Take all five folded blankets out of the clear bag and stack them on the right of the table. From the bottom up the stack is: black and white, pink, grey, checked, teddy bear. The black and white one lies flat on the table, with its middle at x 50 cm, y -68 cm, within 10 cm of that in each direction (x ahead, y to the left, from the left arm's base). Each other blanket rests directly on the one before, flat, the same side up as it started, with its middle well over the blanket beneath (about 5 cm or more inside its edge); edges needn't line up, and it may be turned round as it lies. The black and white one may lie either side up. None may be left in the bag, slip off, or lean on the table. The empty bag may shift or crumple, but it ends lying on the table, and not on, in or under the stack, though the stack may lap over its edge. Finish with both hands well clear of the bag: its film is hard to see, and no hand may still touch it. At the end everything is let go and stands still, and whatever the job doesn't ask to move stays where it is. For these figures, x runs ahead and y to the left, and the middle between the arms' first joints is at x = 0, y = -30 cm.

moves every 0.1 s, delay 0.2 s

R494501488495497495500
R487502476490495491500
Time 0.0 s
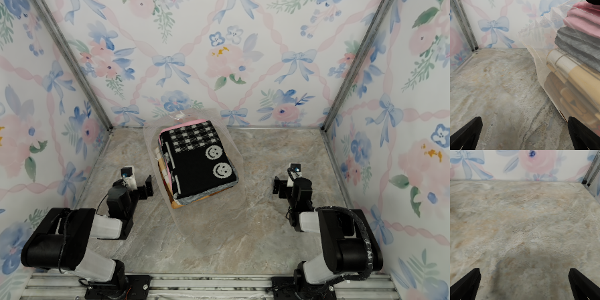C550 R561698381505543590600497496092 L406693380494529596600503505091

R480494467489491486500
R476489463490489483500
R484496469490492485500
R486502467488492484494
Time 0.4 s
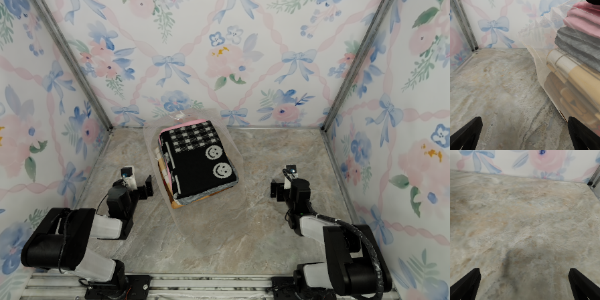C550 R556694375502546589600491503092 L406693380494529596600503505091

R486503465487492482494
R488499471490492484500
R487490472492491484500
R486486473493491483500
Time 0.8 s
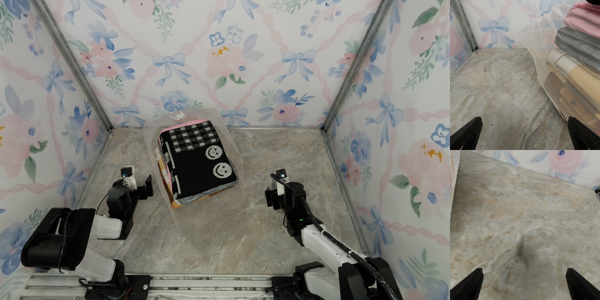C550 R548691366498552585596478516086 L406693380494529596600503505091

R486485478495492485500
R485481477496491484495
R486482476495491483495
R489484480496493485500
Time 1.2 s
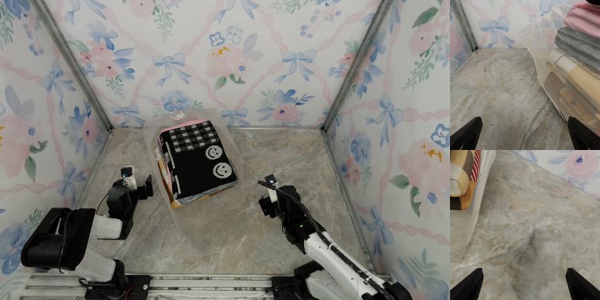C550 R541687358495557582590467529085 L406693380494529596600503505091

R487480480497492485500
R486480479496491483500
R488483483497492487500
R486481484498491486500
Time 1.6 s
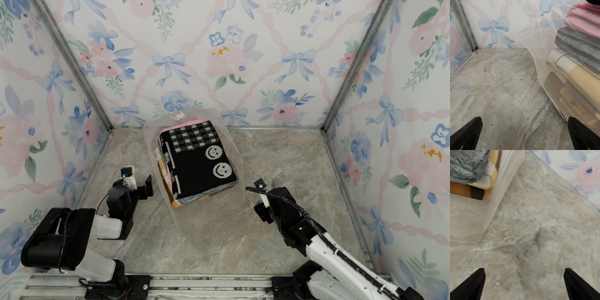C550 R535683352493561579580457541082 L406693380494529596600503505091

R485484483497490484500
R475480480496486482494
R473477482497485483494
R475480484497485482494
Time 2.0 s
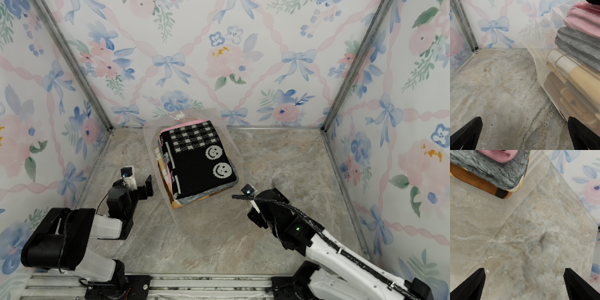C550 R526678346490565575568449553081 L406693380494529596600503505091

R476482485497485482500
R475483488497484482500
R473483490497483482500
R473483492497482483500
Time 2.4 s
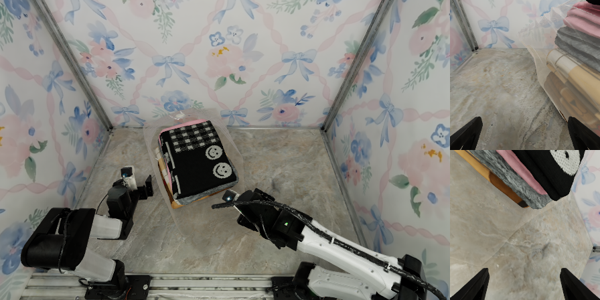C550 R515672341486570570548443567074 L406693380494529596600503505091

R472484493497481483500
R471486494497480483494
R469487493496479483494
R469489493496479483495
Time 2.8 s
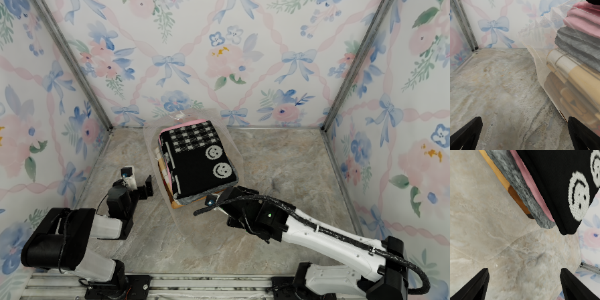C550 R504667339485575565526440576073 L406693380494529596600503505091

R469489493496478483500
R481493493497484487500
R484493493497485488500
R486494493497486489500
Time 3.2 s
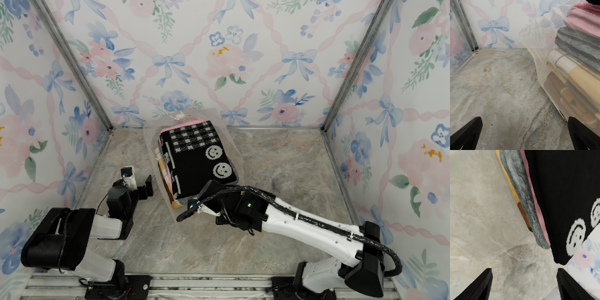C550 R493664339483579559502440580067 L406693380494529596600503505091

R483492495497486490500
R487495495498488492500
R491496495498490493500
R492496496499492494500
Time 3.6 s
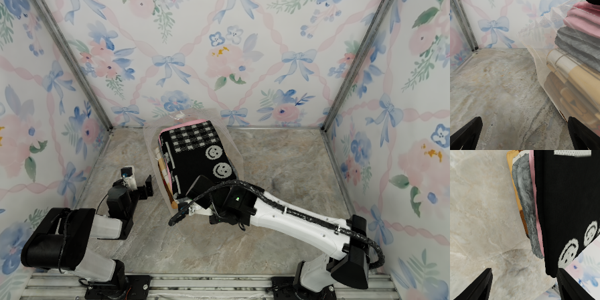C550 R487661339483582555487442581067 L406693380494529596600503505091

R490495497499493495500
R490496497499493496500
R492496497499493496500
R492496497499494496500
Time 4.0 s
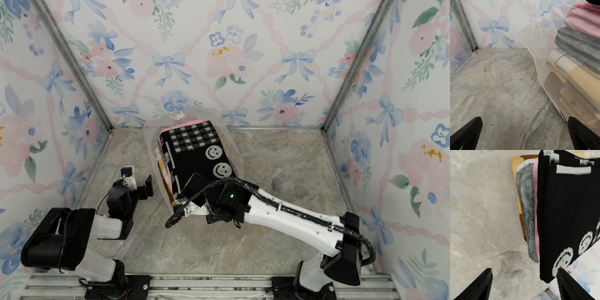C550 R484660339483582554480444580067 L406693380494529596600503505091

R491495497499494496500
R494497497499495497500
R497499496499496497500
R500499496499497498500
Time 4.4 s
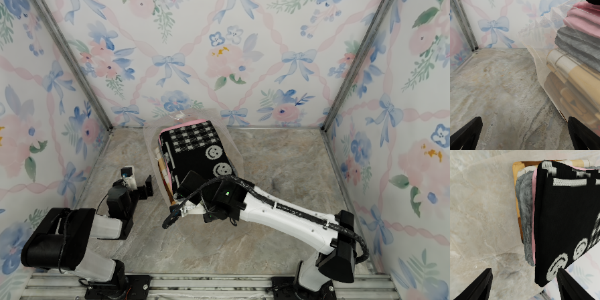C550 R481659339482583553475444579067 L406693380494529596600503505091

R500499497499498498500
R500499497
R500499497
R499499497
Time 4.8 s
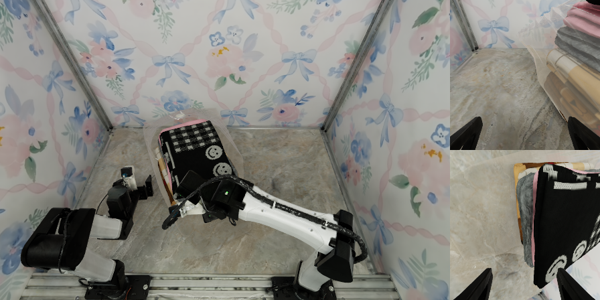C550 R481659339482583552473444579067 L406693380494529596600503505091

R499500498
hold
hold
hold
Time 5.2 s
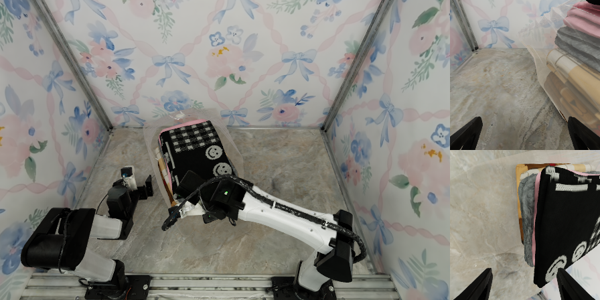C550 R481659338482584552472445579067 L406693380494529596600503505091

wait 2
R492502513
R484505525500500502500
R479509536
R479510542
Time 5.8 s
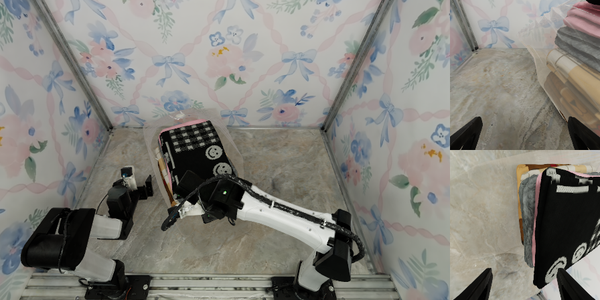C550 R480659339482584551471446579067 L406693380494529596600503505091

R483505531
R484503527502499503500
R487503526502499502500
R487504527
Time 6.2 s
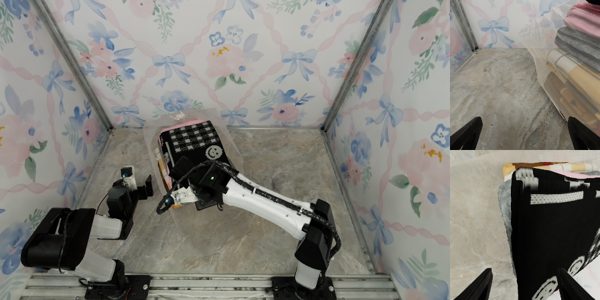C550 R475663350484585551471447580067 L406693380494529596600503505091

R489506528
R495506517501500501488
R498503507502500502488
R500502501502500502482
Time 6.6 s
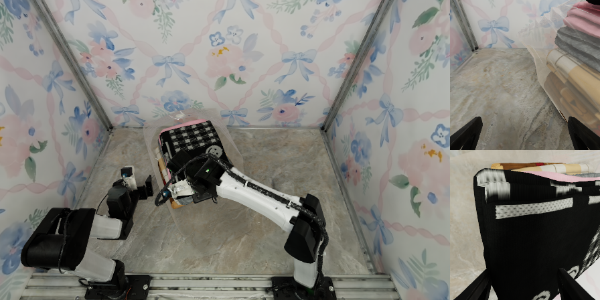C550 R472666356483585551471447579064 L406693380494529596600503505091

R502503499502500502488
R502500500502501502460
R502496500502501502460
R504500501501501501464
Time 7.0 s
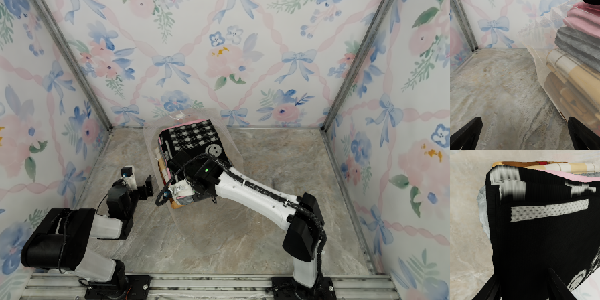C550 R472667357483585551470447579040 L406693380494529596600503505091

R507510500498501497472
R508497499502501498474
R508484498507502500475
R511464495513502502475
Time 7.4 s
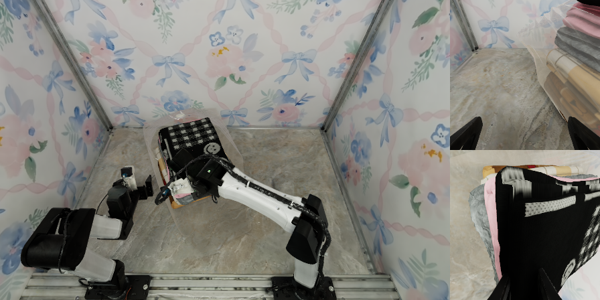C550 R471664357480582554472443577025 L406693380494529596600503505091

R514445492518503505490
R519431489522503508490
R523425488525504510478
R523429490525505510478
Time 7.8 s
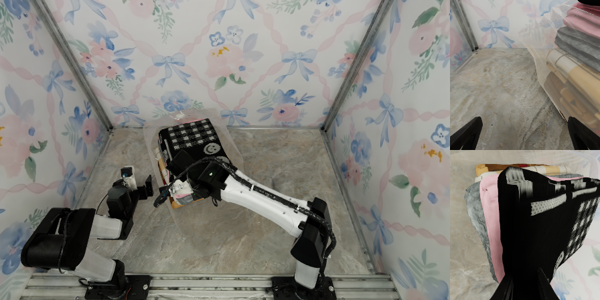C550 R471656355480576561473436572022 L406693380494529596600503505091

R521432493524505511478
R514449501519506509490
R510463507515506508490
R508472510512507507490
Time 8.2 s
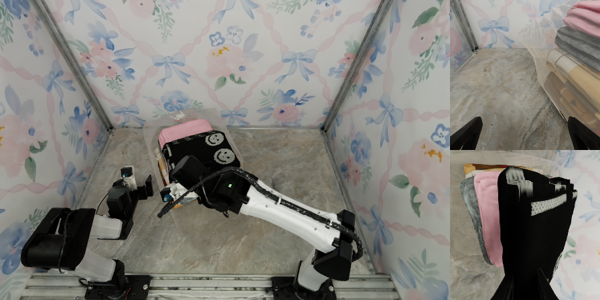C550 R476641349475565572474424560021 L406693380494529596600503505091

R507475510511506508490
R506475510510506508490
R505475509509505508490
R505474508509505508490
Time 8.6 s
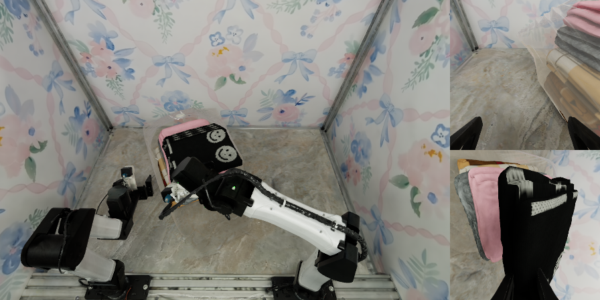C550 R477639349476562574474422557021 L406693380494529596600503505091

R504477507507504508490
R502484505505503506490
R499493504503502503490
R497501502
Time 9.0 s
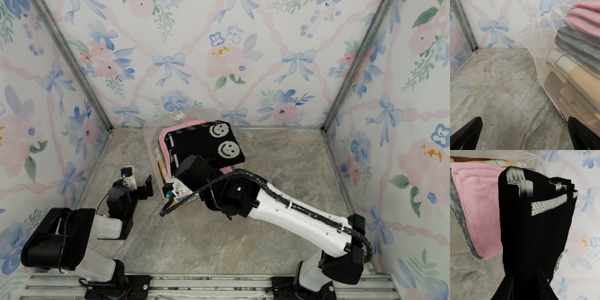C550 R479633350475556579481417553021 L406693380494529596600503505091

R497505501
R497507500
R497507500
R497506500
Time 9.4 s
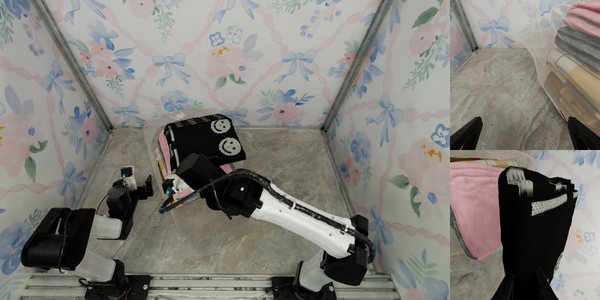C550 R479631351475553581484415550021 L406693380494529596600503505091

R497505500
R497505500
R497504500
R498503499
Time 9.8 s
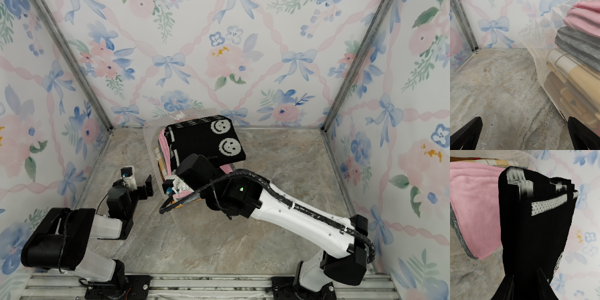C550 R479632351475553581483415551021 L406693380494529596600503505091

hold
hold
hold
R514500503499500501490
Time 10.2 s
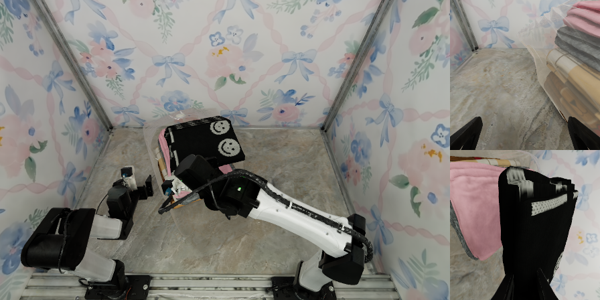C550 R478633351476554581482416551021 L406693380494529596600503505091

R529500508499502501490
R529498507
R538489509501502503490
R540485508502502504490
R544487508502501503490
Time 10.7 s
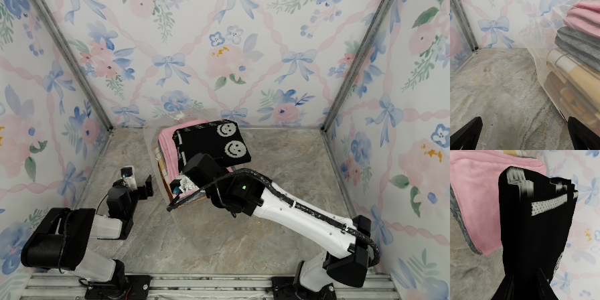C550 R484636354479557580482418554021 L406693380494529596600503505091

R531488506502501503490
R530490506502500503490
R531492507501500502490
R537494508501500502490
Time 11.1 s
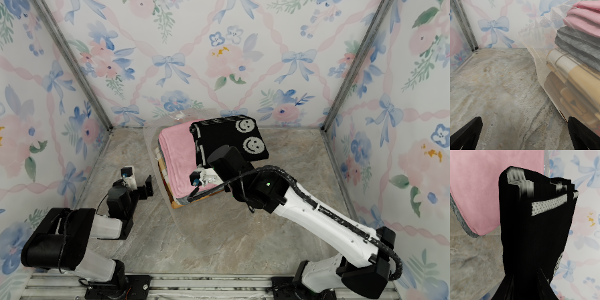C550 R497634357482556581487417554021 L406693380494529596600503505091

R543491511502501502490
R543491510503501503490
R539490509503500503490
R536494510503499503490
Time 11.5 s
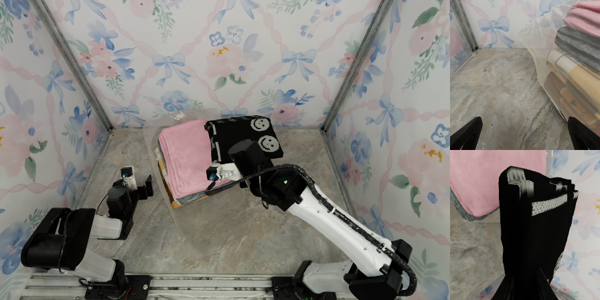C550 R510635360487557581489418556021 L406693380494529596600503505091

R534498510504498503490
R533501511504498503490
R531505510505497503490
R527506511506497504490
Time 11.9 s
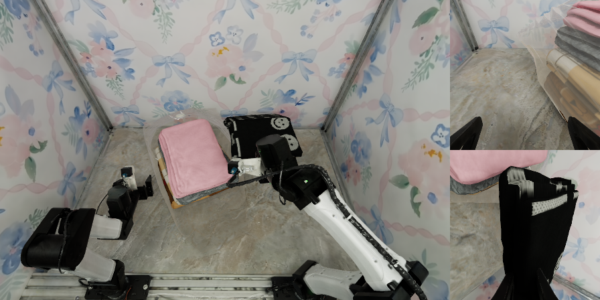C550 R526637364492557581493418557021 L406693380494529596600503505091

R525508511507496504490
R522509511507496504490
R520509512508496503490
R519510513509495503490
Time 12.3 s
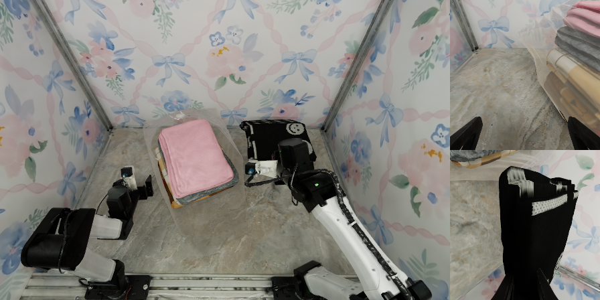C550 R539646367496559581496419559021 L406693380494529596600503505091

R508500510509494503490
R509499511510495503490
R512499512510495503490
R516507513510496503490
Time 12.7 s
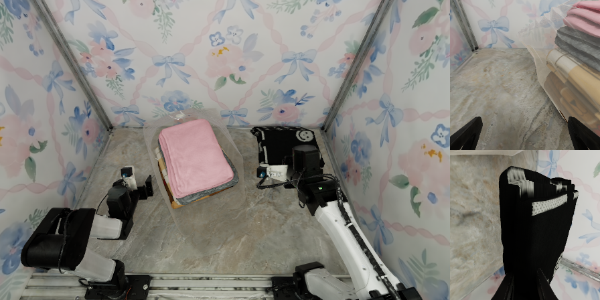C550 R549655369499560580498420560021 L406693380494529596600503505091

R512501510509496502490
R511501511509496501490
R512502513510495502490
R516509515510495502490
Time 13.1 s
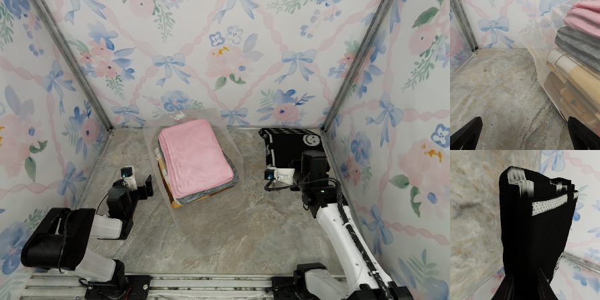C550 R557663371501560580500420560021 L406693380494529596600503505091

R512505513508496501490
R510508513507495501490
R509510514507495501490
R513518513506495501490
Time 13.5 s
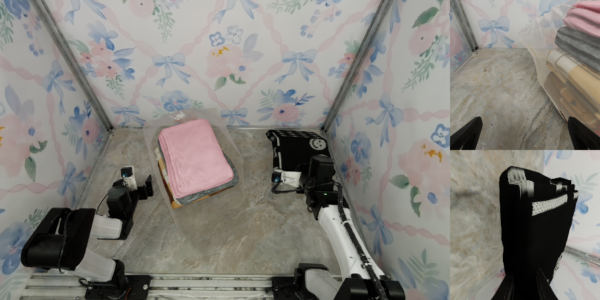C550 R564670372504559581502419559021 L406693380494529596600503505091

R510511511505496500490
R506512509504495500490
R503514509503494500490
R504524508501495501490
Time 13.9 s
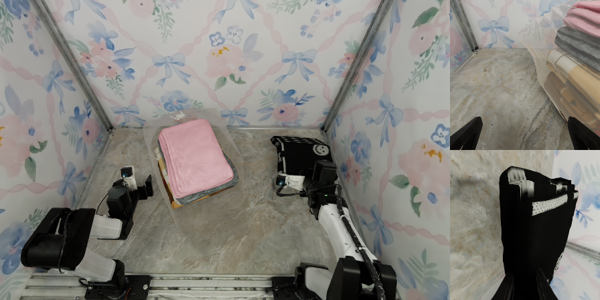C550 R570679373506561579504421561021 L406693380494529596600503505091

R502518506501495501490
R498520503499495501490
R495521502497494501490
R494527501495495501490
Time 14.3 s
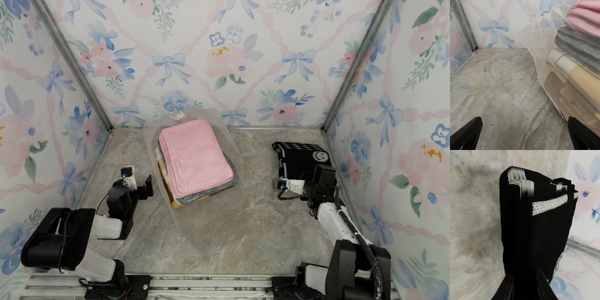C550 R573689373506565576504424565021 L406693380494529596600503505091

R494537497491495502490
R494540494490496502490
R494538494490496502490
R494536492490496502490
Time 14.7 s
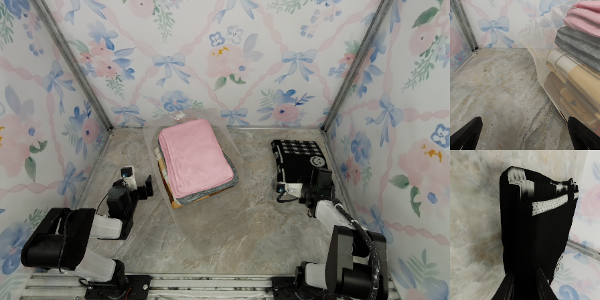C550 R573699373505571570503430571021 L406693380494529596600503505091

R494521496493496502518
R493508500495496503518
R492502496494497503532
R492499493493497503517
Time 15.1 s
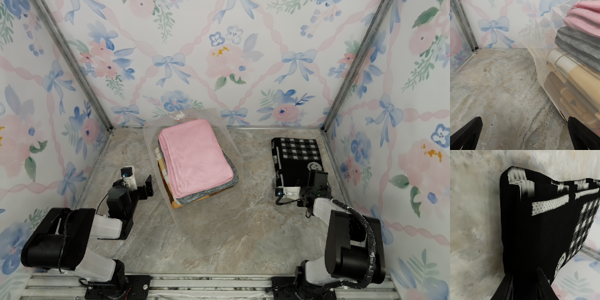C550 R574707373505576565503435576029 L406693380494529596600503505091

R491495477491497504517
R491494460489497504508
R491494458489497504500
R482494452488495504507
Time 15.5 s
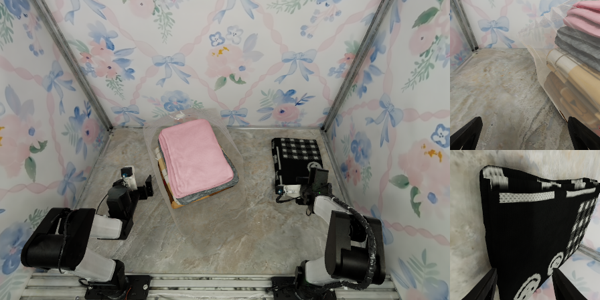C550 R574703373505575565503434575059 L406693380494529596600503505091

R475500445485494504507
R462503451485491503500
R455505461487490503500
R455512471486491504500
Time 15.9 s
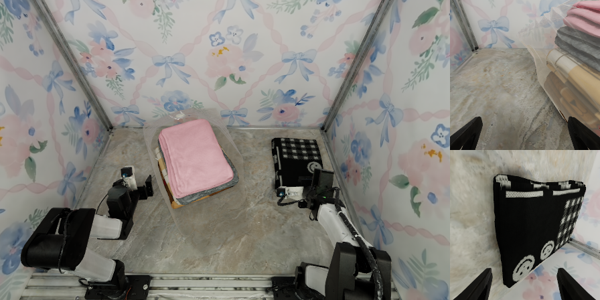C550 R571693366505574567500433574067 L406693380494529596600503505091

R469515475487495504500
R477511479489497503500
R480506482491497503500
R480504484492497503500
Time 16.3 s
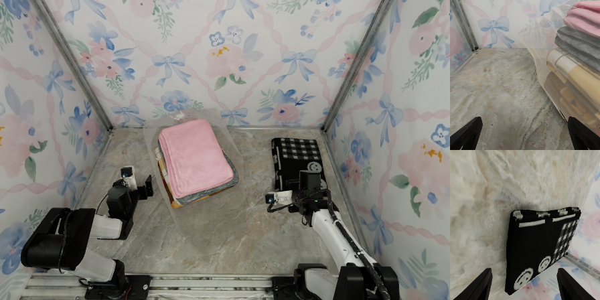C550 R559692361499577564492436577067 L406693380494529596600503505091

R482502486493497504500
R485501487494497504500
R486501488494497503500
R486501488494497503500
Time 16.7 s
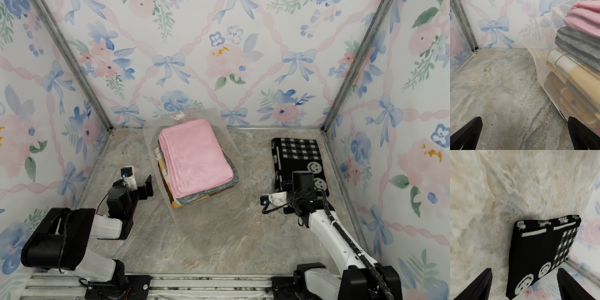C550 R554692360497578563490437577067 L406693380494529596600503505091

R486501488494497503500
R488502488494498503500
R490503488493498503500
R493503488493498503500
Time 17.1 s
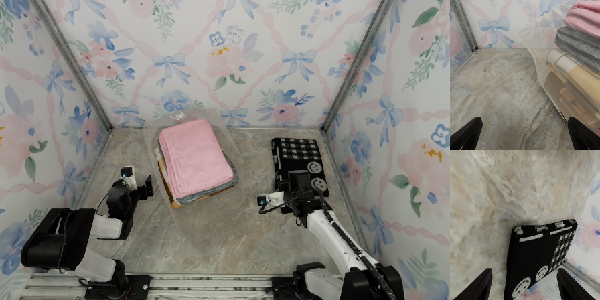C550 R550691360495577563489437577067 L406693380494529596600503505091

R495503488493498502500
R495505488493498502500
R495505487493498502500
R495505488493498502500
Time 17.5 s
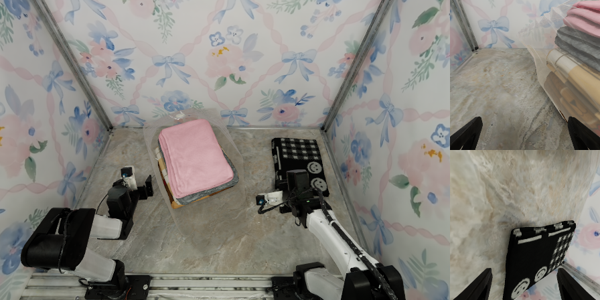C550 R549691360495577563489437577067 L406693380494529596600503505091

R496505489494498502500
R496504491495499502500
R497504493497499502500
R498502496
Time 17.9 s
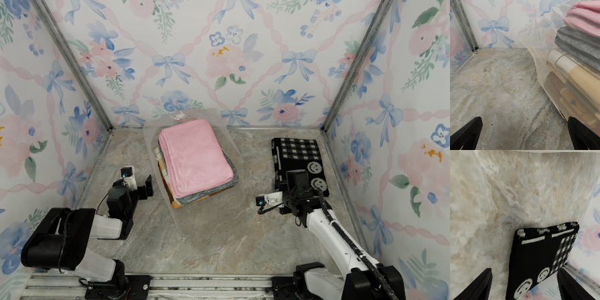C550 R549691359494579560489439579067 L406693380494529596600503505091

R499501498
hold
hold
hold
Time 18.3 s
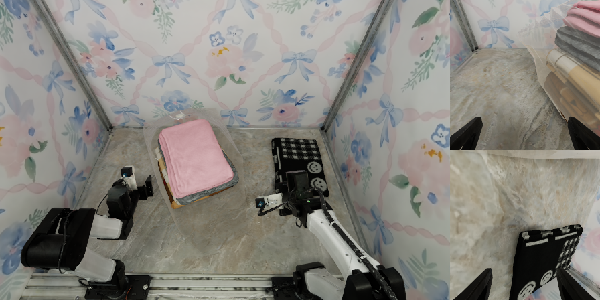C550 R548692357492581559489441580067 L406693380494529596600503505091

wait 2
R498499501
R489494504499499500500
R476486509499498499500
R461475515499497499500
R449468517499497498500
R440465513498498498500
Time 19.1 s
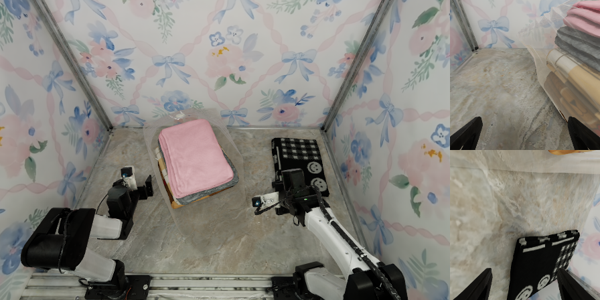C550 R540688359488581558486441579067 L406693380494529596600503505091

R431465506498498497500
R426466497498499497500
R424468488499500496500
R425471480500501496500
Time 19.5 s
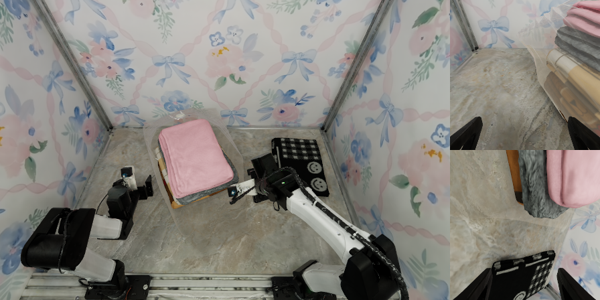C550 R518675363481580558479440577067 L406693380494529596600503505091

R431474474501501496500
R440479470502502497500
R452484470503503497500
R466489476503503497500
